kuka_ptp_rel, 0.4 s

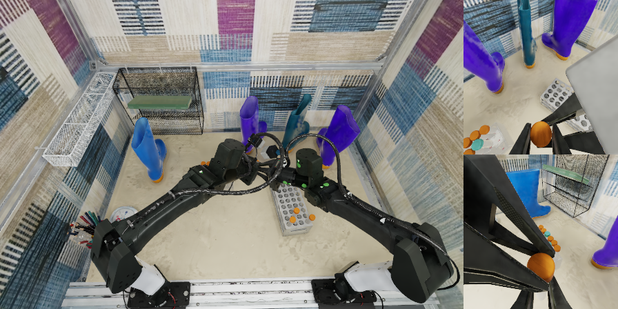R joints 29 78 53 6 -29 -10, 335 -30 247, 48 82 -30, 86 -51 0, 14. L joints -45 86 79 -23 0 1, 334 -20 283, 61 -61 -51, -71 -71 0, 20. Camera -114 60 889, 62 0 -78, -2 -100 -1

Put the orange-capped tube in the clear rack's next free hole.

R: PTP_REL {A1 -2.35, A2 -3.97, A3 -2.83, A4 -2.40, A5 -2.24, A6 -1.36}
R: GRIP(33.2)
L: PTP_REL {A1 2.34, A2 -0.60, A3 -0.46, A4 0.13, A5 1.86, A6 1.15}
L: GRIP(13.7)
